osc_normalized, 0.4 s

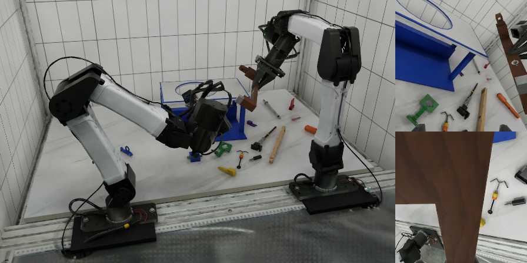R 288 -178 233, 2 52 -85, -31 -81 -50, 12. L 134 8 209, 89 -44 -16, -27 -77 58, 55. Camera -759 259 685, 85 -19 -49, -22 -98 0

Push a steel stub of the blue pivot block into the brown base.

[-0.007, 0.122, 0.049, 0.080, 0.020, -0.063, 1.00, 0.005, -0.101, 0.119, -0.117, -0.041, -0.035, -0.19]
